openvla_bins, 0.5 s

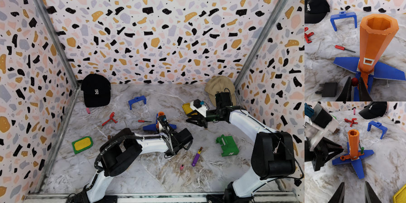R 190 85 860, -86 15 49, 24 -74 63, 30. L 37 153 903, -31 -29 91, 94 -21 26, 11. Camera 867, 3 -65 -76

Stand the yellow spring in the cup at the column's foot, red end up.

128 128 128 128 128 128 82 134 133 133 128 130 128 0
